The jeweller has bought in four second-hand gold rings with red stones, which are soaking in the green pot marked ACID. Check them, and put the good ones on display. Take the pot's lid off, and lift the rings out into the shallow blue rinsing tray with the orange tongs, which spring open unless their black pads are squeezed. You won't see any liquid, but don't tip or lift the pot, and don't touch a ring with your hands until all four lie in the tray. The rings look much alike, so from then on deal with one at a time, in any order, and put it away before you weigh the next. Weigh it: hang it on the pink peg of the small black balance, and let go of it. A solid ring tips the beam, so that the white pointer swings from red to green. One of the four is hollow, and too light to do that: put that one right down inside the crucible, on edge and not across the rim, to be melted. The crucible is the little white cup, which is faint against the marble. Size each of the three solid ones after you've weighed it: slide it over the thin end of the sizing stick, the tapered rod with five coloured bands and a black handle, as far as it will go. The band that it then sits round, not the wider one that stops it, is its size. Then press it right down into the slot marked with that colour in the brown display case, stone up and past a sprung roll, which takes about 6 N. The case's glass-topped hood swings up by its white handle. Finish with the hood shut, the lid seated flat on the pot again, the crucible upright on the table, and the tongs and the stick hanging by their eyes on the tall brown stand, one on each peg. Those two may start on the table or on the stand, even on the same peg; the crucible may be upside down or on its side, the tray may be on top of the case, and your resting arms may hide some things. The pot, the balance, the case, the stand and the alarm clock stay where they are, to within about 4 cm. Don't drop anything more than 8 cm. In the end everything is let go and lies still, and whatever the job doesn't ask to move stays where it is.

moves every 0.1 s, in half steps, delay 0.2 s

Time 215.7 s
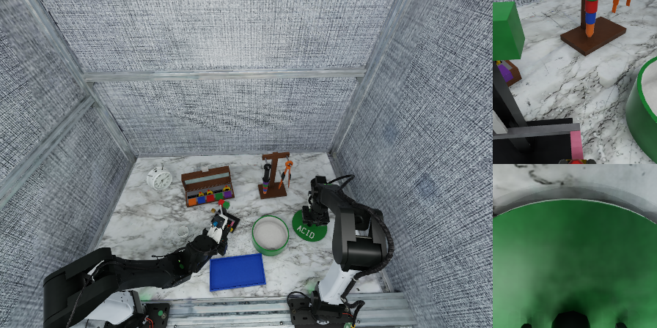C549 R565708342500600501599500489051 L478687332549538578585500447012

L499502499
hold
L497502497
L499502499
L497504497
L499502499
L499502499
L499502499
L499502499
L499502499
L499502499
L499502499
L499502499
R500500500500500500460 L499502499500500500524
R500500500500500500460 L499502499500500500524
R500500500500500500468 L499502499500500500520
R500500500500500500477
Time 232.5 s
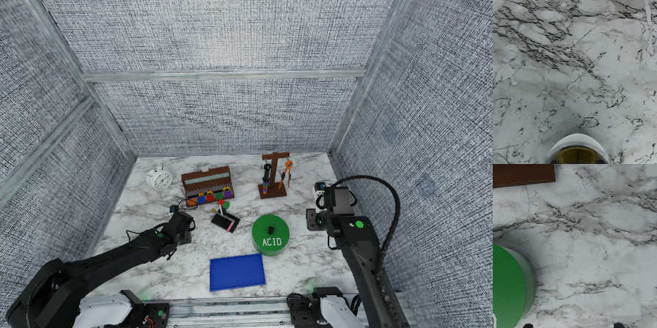C549 R555663330498584555600501502049 L428703333488585551598502520022

L494410486496492502500
L501400501493478493500
L504402517487464488500
L514424553479444481500
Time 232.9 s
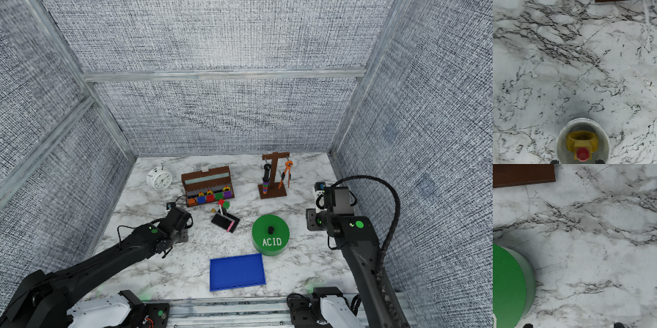C549 R555663330498584555600501502049 L427693331487587548598504521022

L517448577472432477500
L519468595473426473500
L522472601477426471500
L524470599484430470500
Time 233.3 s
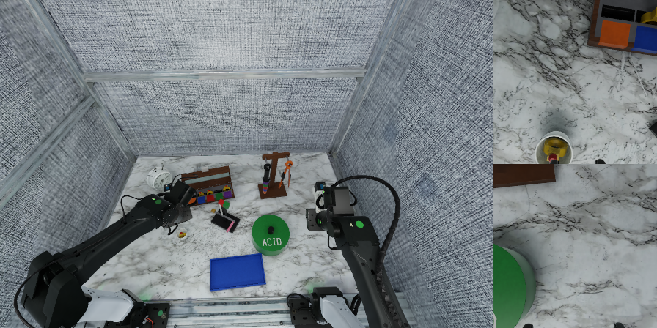C549 R555663330498584555600501502049 L431681344483591539590498543022

L525470601488432468500
L522476598493434466500
L521480597494434465500
L521486594498438463500
